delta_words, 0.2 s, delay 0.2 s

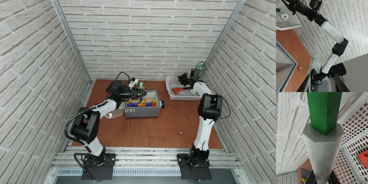R 387 683 760, -30 51 80, 52 79 -31, 20. L 51 573 475, 100 1 3, 3 -90 -44, 41. Camera 865, 1 76 65, 100 -2 0

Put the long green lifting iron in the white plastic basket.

R left 20 down 45 away 9 tipnear 15 cw 15 tipleft 17 close 13 L right 0 open 1
